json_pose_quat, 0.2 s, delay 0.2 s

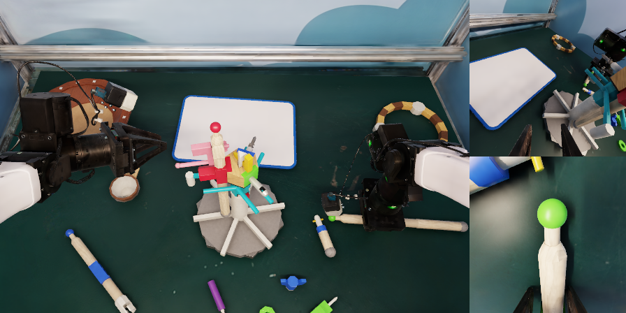R 288 -286 15, 0 -1 -100, 100 -8 0, 31. L 380 150 172, 39 -85 -34, -77 -51 39, 32. Camera 4 10 703, 54 -1 -84, -1 -100 1
{"right": {"position": [0.288, -0.286, 0.015], "rotation": [0.003, 0.736, 0.677, -0.006], "gripper": 0.031}, "left": {"position": [0.380, 0.150, 0.172], "rotation": [0.407, 0.767, -0.284, 0.406], "gripper": 0.032}}

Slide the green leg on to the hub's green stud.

{"right": {"position": [0.289, -0.286, 0.013], "rotation": [0.001, 0.739, 0.674, -0.002], "gripper": 0.032}}
